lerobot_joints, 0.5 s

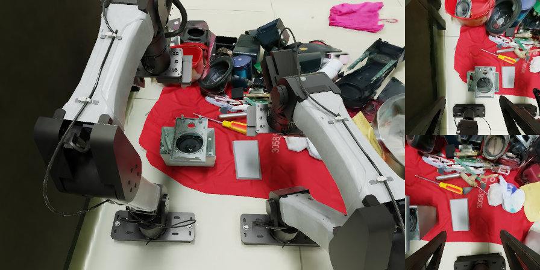R joints 14 51 47 -62 9 14, 201 -134 157, 43 -6 -90, -4 -100 5, 91. L joints -7 73 85 -84 -2 -7, 244 130 260, 32 0 -95, 0 -100 0, 92. Camera -241 16 705, 60 3 -80, 3 -100 -2
{"right_j1.pos": 13.5, "right_j2.pos": 51.3, "right_j3.pos": 47.5, "right_j4.pos": -62.2, "right_j5.pos": 9.0, "right_j6.pos": 13.6, "right_grip.pos": 99, "left_j1.pos": -7.2, "left_j2.pos": 72.7, "left_j3.pos": 84.9, "left_j4.pos": -83.7, "left_j5.pos": -2.0, "left_j6.pos": -6.8, "left_grip.pos": 99}

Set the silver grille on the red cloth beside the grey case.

{"right_j1.pos": 11.6, "right_j2.pos": 52.1, "right_j3.pos": 52.0, "right_j4.pos": -65.5, "right_j5.pos": 5.0, "right_j6.pos": 10.7, "right_grip.pos": 100, "left_j1.pos": -7.2, "left_j2.pos": 72.7, "left_j3.pos": 84.9, "left_j4.pos": -83.6, "left_j5.pos": -2.0, "left_j6.pos": -6.8, "left_grip.pos": 100}
